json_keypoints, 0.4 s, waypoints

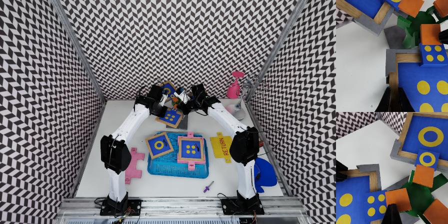R 494 0 207, 41 65 -63, 82 -57 -6, 0. L 455 102 206, 47 -22 -85, -42 -91 0, 12. Camera -107 58 905, 63 1 -78, -1 -100 -1
{"right": {"points": [444.7, -78.6, 282.9, 486.1, 5.7, 207.5, 502.5, -5.8, 206.4]}, "left": {"points": [398.3, 128.5, 308.8, 448.0, 87.5, 206.3, 461.6, 116.8, 206.2]}}

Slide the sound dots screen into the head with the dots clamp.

{"right": {"points": [455.5, -79.7, 305.0, 503.9, 6.4, 236.2, 520.2, -5.2, 236.0]}, "left": {"points": [399.1, 127.9, 309.0, 452.6, 92.1, 207.2, 460.9, 110.3, 207.2]}}
